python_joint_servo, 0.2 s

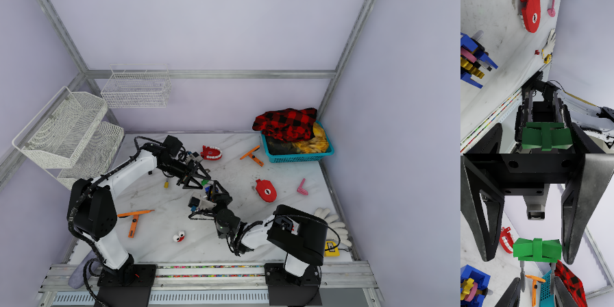R joints 66 96 29 69 50 -62, 276 -13 195, 97 26 0, 13 -49 86, 33. L joints -23 104 84 -59 61 -27, 285 26 207, -24 -85 -48, 8 -51 86, 67. Camera -105 -70 883, 62 -1 -79, -1 -100 1
right.servo_j([1.144, 1.667, 0.505, 1.204, 0.864, -1.074])
right.gripper.move(0.033)
left.servo_j([-0.394, 1.807, 1.473, -1.026, 1.061, -0.463])
left.gripper.move(0.067)

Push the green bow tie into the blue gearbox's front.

right.gripper.move(0.001)
left.servo_j([-0.396, 1.777, 1.476, -1.000, 1.039, -0.473])
